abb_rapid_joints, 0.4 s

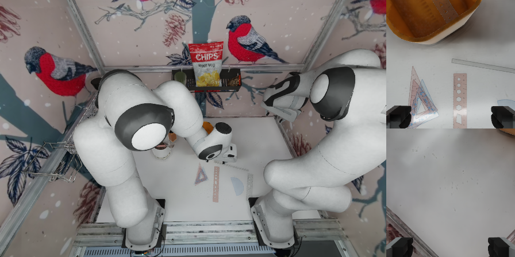R joints -26 0 12 -142 0 141 -103, 459 -415 210, 0 1 -100, 72 70 1, 73. L joints -61 6 3 -152 3 159 -8, 224 -51 117, 2 2 -100, -14 -99 -2, 78. Camera -210 69 894, 65 0 -76, -1 -100 -1
T_ROB_R: MoveAbsJ [-26.1,-0.4,12.5,-141.8,0.4,141.5,-103.2], vmax, fine, tool0;
T_ROB_R: g_MoveTo 73.3;
T_ROB_L: MoveAbsJ [-61.3,6.3,3.4,-152.4,2.9,158.7,-7.6], vmax, fine, tool0;
T_ROB_L: g_MoveTo 77.8;

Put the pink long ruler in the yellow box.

T_ROB_R: g_MoveTo 74.1;
T_ROB_L: MoveAbsJ [-67.1,15.6,0.6,-154.8,0.8,170.2,-14.2], vmax, fine, tool0;
T_ROB_L: g_MoveTo 78.0;
